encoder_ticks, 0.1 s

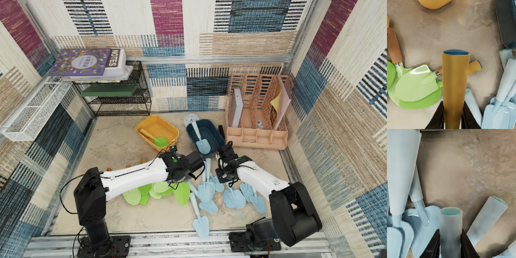R joints 21 80 45 -36 2 4, 268 -210 49, 29 7 -95, 28 -96 1, 24. L joints -60 106 86 -59 -26 -69, 256 4 117, 44 6 -89, 20 -98 3, 20. Camera -120 -60 882, 64 -1 -77, -3 -100 -1
2288,2956,2557,1633,2076,2098,24,1363,3258,3026,1381,1757,1263,20

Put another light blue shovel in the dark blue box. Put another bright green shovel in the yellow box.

2273,2920,2712,1489,2049,2056,0,1490,3294,3137,1331,1746,1227,0
